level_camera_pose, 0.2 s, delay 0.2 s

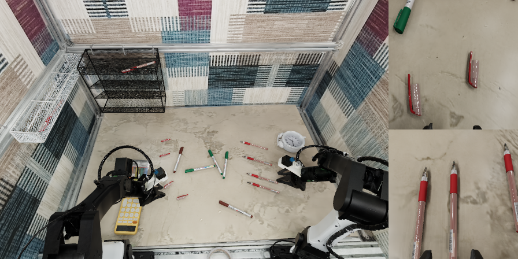R 347 817 405, -70 67 25, 34 0 94, 32. L -146 814 344, 67 71 22, 38 -8 -92, 32. Camera 880, -1 78 63, 100 1 0
R587704351430567525534500594032 L464703336567571522538492408032

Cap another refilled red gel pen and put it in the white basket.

L467702333571567522529501404032
